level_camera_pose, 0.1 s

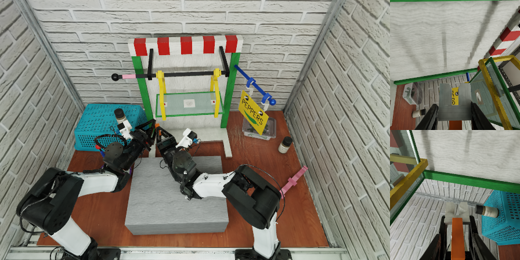R -125 640 498, -46 -15 87, 5 98 19, 38. L -154 636 531, 53 -20 82, -7 -98 -20, 37. Camera 903, 1 78 62, 100 -1 0
R469660374454485587505598519038 L461659383553480582493402480037

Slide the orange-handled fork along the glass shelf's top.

R468661374453485587505598519038 L461659383553480582494402480000
